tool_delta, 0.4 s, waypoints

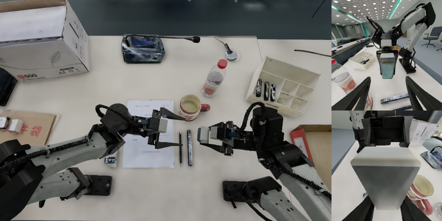R 124 564 112, -90 40 17, 14 -11 98, 45. L 41 511 117, 99 0 -14, -14 13 -98, 73. Camera 728, 0 94 34, 100 0 0

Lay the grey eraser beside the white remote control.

R501502499500500500455 L500500500500500500501
